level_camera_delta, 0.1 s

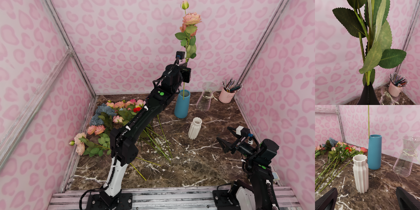R 334 672 356, -64 9 77, 77 0 64, 91. L 134 434 610, 46 -4 88, 88 -8 -47, 0. Camera 876, -1 77 63, 100 1 0

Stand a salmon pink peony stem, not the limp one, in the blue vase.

R500500500500500500501 L509469497518513498500
